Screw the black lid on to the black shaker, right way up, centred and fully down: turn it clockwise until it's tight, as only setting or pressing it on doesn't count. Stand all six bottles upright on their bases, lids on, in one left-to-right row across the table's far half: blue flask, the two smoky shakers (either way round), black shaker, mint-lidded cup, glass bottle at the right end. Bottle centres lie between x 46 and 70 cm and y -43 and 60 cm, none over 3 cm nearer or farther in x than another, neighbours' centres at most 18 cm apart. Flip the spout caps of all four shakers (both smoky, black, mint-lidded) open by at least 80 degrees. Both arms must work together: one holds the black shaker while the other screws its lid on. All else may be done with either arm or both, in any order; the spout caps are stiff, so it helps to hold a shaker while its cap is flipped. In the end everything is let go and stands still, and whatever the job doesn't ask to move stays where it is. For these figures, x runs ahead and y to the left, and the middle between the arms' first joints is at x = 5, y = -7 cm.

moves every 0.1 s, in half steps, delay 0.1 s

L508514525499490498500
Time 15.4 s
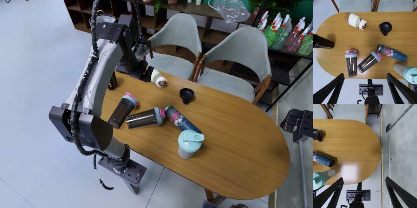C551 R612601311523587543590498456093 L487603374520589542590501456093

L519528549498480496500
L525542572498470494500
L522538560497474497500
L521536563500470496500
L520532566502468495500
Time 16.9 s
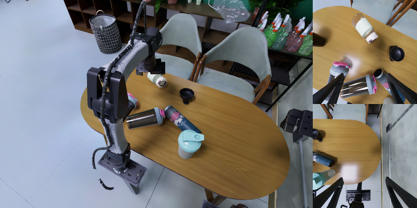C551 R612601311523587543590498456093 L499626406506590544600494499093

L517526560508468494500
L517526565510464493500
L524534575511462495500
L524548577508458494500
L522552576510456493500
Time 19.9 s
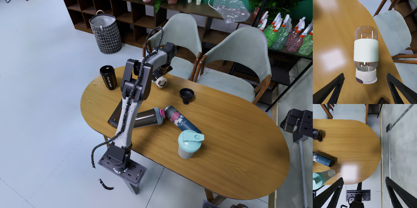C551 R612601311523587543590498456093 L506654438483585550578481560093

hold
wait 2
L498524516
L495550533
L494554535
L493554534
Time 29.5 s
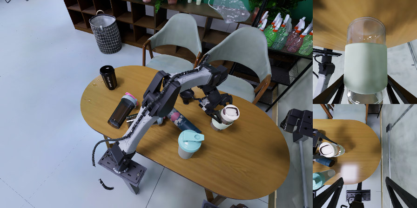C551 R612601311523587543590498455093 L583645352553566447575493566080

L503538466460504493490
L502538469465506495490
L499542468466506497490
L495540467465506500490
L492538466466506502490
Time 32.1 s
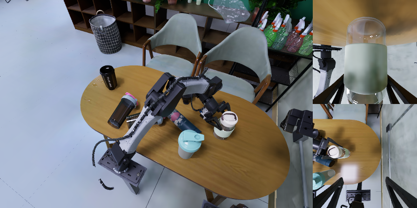C551 R612601311523587543590498455093 L585654347558548434576498565080

L491528499501498513490
L491528499501498513490
L491528499501498513490
L491528499501498513490
L491528499501498513490
L491528499501498513490
L491528499501498513490
R482516519502490499500 L491518499501498513490
R464532537503482501500 L491508499501498513490
R451548552504474500500 L491498499501498513490
R463530540506480499500 L492496501502498510490
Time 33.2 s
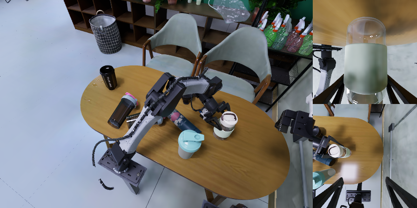C551 R609606313520588543592498461093 L585654347557548434576500565080

R464522542512482497500 L496496502503498507514
R458520549514480498500 L500496504504498505505
R444534557514474498500 L500496504504498505500
R458522544513482499500 L509472505503500492500
R462524547513482501500 L515450504504500485508
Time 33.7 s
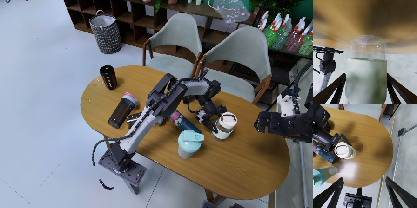C551 R600615321513588546597499475093 L582661347551555434575509565085

R457524551515480500500 L518446505504500483508
R444536557515474500500 L518448505504500483505
R455526543513480501500 L518448505504500483500
R464526548515480500500 L507444512503500486500
R469530555517476499500 L495444519503500488500
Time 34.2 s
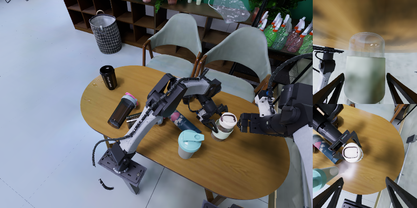C551 R592623329506587549599499488093 L582658347553554434575506566092

R460548563517470499500 L485452526501500493500
R468536551513476499500 L482474519
R481516537511484500500 L467470534
R491496524511490500500 L455462543
R491492515509492501500 L462468538
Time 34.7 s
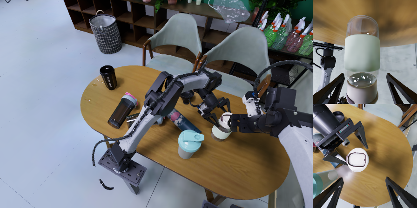C551 R587630335501584554600499498093 L581649351555553435576502566092

R491496508504494500500 L451470538504502498500
R492498506504494500500 L441482530506502499500
R493500503 L450490521506502499500
R493502503 L440480517518502497500
R494500501 L433478507524504494500
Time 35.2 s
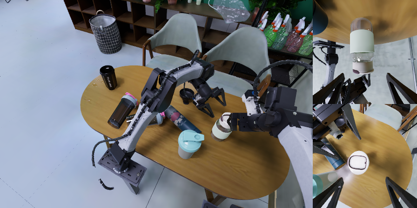C551 R587630337500583556600499501093 L574641358558553438575496566092

R497498499 L432484503528504494500
L452494510524502496500
L461506515523502497500
L468516516521502498500
L465518515519502498500
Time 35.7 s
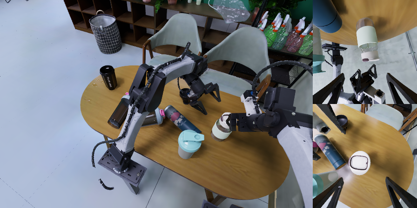C551 R586630337499583556600500502093 L565634357559557443575486564092

L468512516519500498500
L471508515518500497500
L473508514516500497500
L476512515514500498500
L476514515514500498500
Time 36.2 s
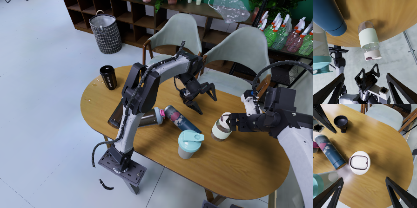C551 R586629337499582557600499502093 L560632357561560448575479563092

L478514514513500499500
L482516514511500500500
L488516514509502501500
L491520515508500503500
L490520513508500503500
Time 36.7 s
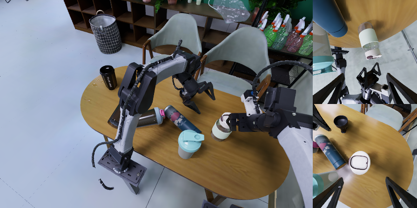C551 R586629337499582557600499502093 L558631357562560450574476562092

L492520512506500504500
L492518512505500502500
L494516511
L495514509
L498510505
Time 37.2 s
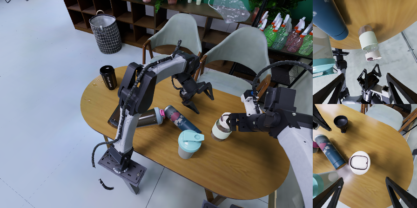C551 R586629337499582557600499502093 L557633358561562451575475562092

L501506502
L500504500
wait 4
R490522517
R480546535
R478552540
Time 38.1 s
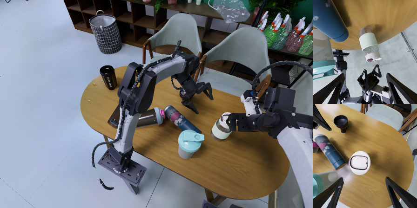C551 R585631337499582557600499503093 L557633359561563452575474561092

R485554546
R495546548502506499500
R500536546504506500500
R502530540504504500500
R503522532504504498500
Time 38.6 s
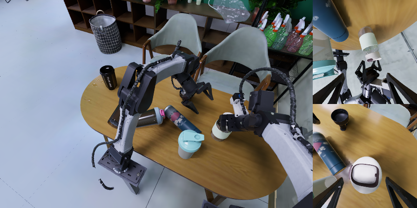C551 R582641343498583555600500503093 L557633359561563452575474561092

R503516527
R501514522
R501514517
R499514513
R500512511
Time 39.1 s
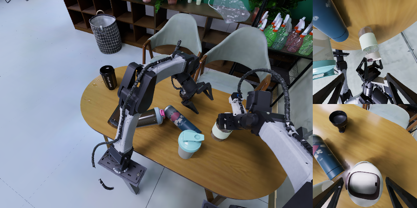C551 R582642346499582557600499503093 L557633359561563452575474561092

R499512509500502500460
R499512507498502501460
R499512507498502501469
R500510504498502501478
R500510504498502501478
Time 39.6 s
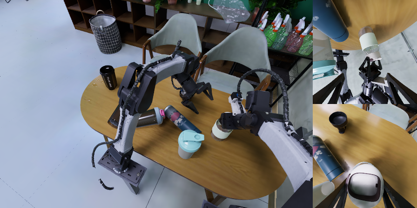C551 R582643347499582557600499503066 L557633359561563452575474561092

R501510502498502501478
R500494500
R499478498
R499450498
R498420496
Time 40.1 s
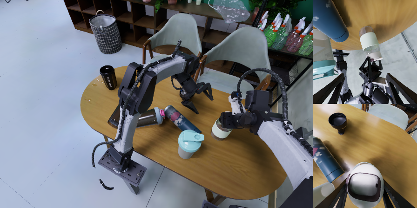C551 R582642348500582557600499502066 L557633359561563451575474561092

R498424496
R499432503508498499490
R500448504510498498490
R500454504510498498490
R500450511512498497490
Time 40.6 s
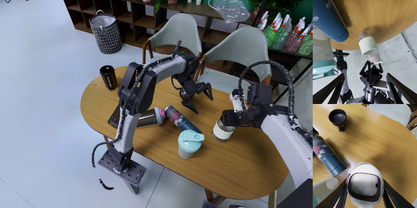C551 R582639346499586551600501501066 L557633359561563451575474561092

R503448516516498497490
R501452517516498497490
R501462513514498498490
R501472508510500498490
R501478506508500499490
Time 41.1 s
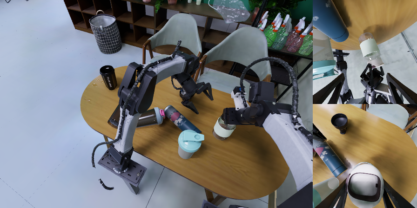C551 R582635346499585553600500501066 L557633359561562451575474561092

R501486506506500499490
R500494504
hold
hold
hold
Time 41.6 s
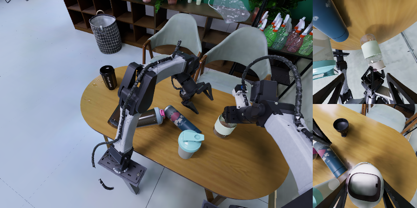C551 R582633347500583556600499501066 L557633359561562451575474561092

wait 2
R497504499
R499504498
R525478502498514501490
R549452507499530503490
R576450511500538500490
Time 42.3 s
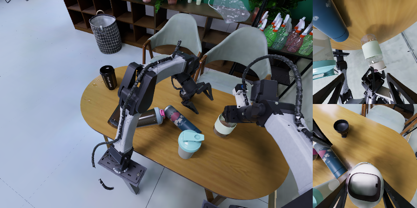C551 R583631348500582557600500500066 L557633359561562451575474561092

R599470512497542499490
R606506502489542500490
R605528501484538503490
R603528501486536502490
R602520504489534500490
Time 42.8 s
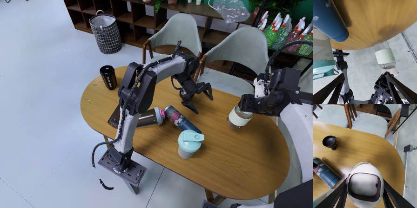C551 R600622352513580559598500478066 L557633359561562451575474561092

R602516504493532499490
R603518506494532501490
R605520505494530501490
R605524507494530501490
R605526507494532501490
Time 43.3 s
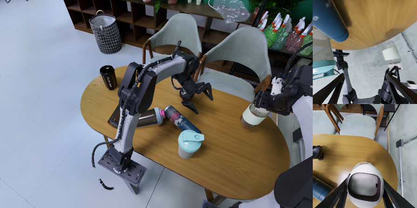C551 R618623354523580555592500462066 L557633359561562451575474561092

R603528506494532501490
R601534507494534501490
R603540506494536501490
R586538502496530500490
R579548501496532500490
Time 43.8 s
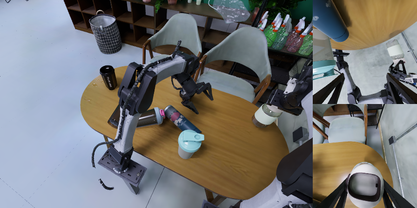C551 R635627357531581550584501446066 L557633359561562451575474561092

R569554499494536501490
R556562500496532500490
R543566499496526500490
R532556493496520500490
R526558489494514501490
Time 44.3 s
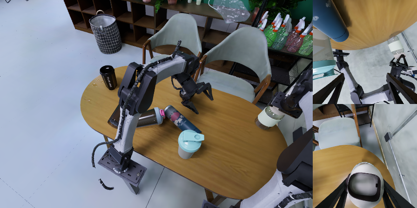C551 R643634358537582545576501436066 L557633359561562451575474561092

R523562488494512501490
R520566487492510501490
R520562485491510499490
R520554485491508499490
R520550487493508499490
